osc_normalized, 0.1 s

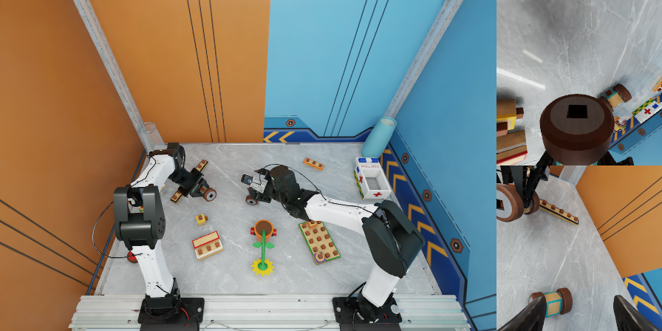R 389 43 170, 68 60 -43, 71 -38 60, 65. L 386 230 108, 9 -53 -84, 68 -59 44, 31. Camera -135 58 871, 65 1 -76, 0 -100 -1

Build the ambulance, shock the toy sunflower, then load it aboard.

[0.000, 0.000, 0.000, 0.000, 0.000, 0.000, -0.40, -0.034, 0.071, -0.016, 0.056, -0.001, 0.004, 1.00]
